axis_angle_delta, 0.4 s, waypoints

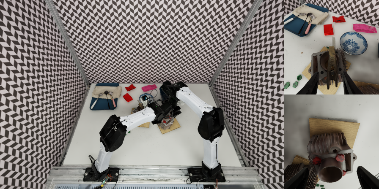R 349 -120 136, -1 0 -100, -88 -48 1, 82. L 362 52 152, 69 39 -61, 49 -87 0, 46. Camera -115 61 899, 63 1 -78, 0 -100 -1

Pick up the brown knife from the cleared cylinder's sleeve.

right position: 0.0 0.0 0.0; gripper: 8.3
left position: 1.0 0.3 -2.2; rotation: 0.41 0.88 -0.24 1.3; gripper: 4.6
